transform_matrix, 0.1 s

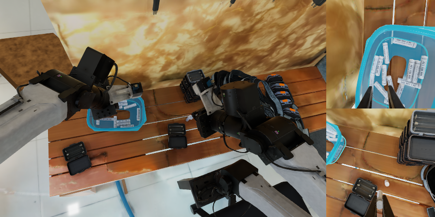R 218 -269 112, 54 14 -83, 17 -98 -6, 10. L 340 -41 72, 21 -37 -91, -97 2 -24, 24. Camera 89 -30 615, 32 -26 -91, -32 -93 16
right matrix: 0.826 0.171 0.537 0.218 0.110 -0.983 0.144 -0.269 0.553 -0.059 -0.831 0.112; gripper: 0.010
left matrix: -0.106 -0.971 0.214 0.340 -0.930 0.021 -0.366 -0.041 0.351 -0.238 -0.906 0.072; gripper: 0.024

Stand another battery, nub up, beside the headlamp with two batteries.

right matrix: 0.855 0.153 0.496 0.206 0.131 -0.988 0.078 -0.281 0.502 -0.001 -0.865 0.093; gripper: 0.004
left matrix: -0.116 -0.965 0.236 0.342 -0.940 0.030 -0.340 -0.045 0.320 -0.261 -0.911 0.068; gripper: 0.025
